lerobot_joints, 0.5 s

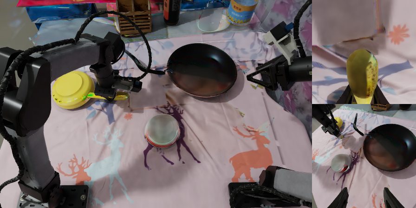R joints -17 74 71 -70 -47 -46, 274 -263 251, 40 64 -65, 66 -70 -28, 55. L joints -23 115 81 -57 0 73, 338 164 46, 0 1 -100, -99 11 0, 30. Camera -78 9 722, 49 -1 -87, -2 -100 0
{"right_j1.pos": -16.7, "right_j2.pos": 73.6, "right_j3.pos": 70.7, "right_j4.pos": -70.1, "right_j5.pos": -46.9, "right_j6.pos": -45.6, "right_grip.pos": 59, "left_j1.pos": -23.2, "left_j2.pos": 114.6, "left_j3.pos": 81.5, "left_j4.pos": -56.9, "left_j5.pos": -0.2, "left_j6.pos": 73.0, "left_grip.pos": 32}

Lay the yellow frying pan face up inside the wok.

{"right_j1.pos": -13.3, "right_j2.pos": 79.3, "right_j3.pos": 76.7, "right_j4.pos": -73.5, "right_j5.pos": -46.9, "right_j6.pos": -28.0, "right_grip.pos": 59, "left_j1.pos": -30.6, "left_j2.pos": 94.9, "left_j3.pos": 70.4, "left_j4.pos": -41.4, "left_j5.pos": -2.2, "left_j6.pos": 70.9, "left_grip.pos": 0}
